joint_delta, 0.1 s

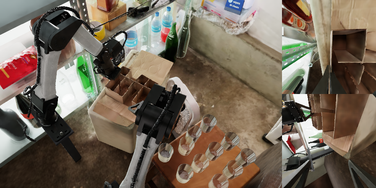R joints 20 131 61 -11 -60 10, 283 31 82, -23 84 -50, 12 -48 -87, 93. L joints 6 117 53 -12 -2 -7, 357 277 55, 23 6 -97, 24 -97 -1, 2. Camera -32 -327 960, 39 40 -83, 72 -69 0

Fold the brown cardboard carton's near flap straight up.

R505507486520504519501 L500500500500500500498
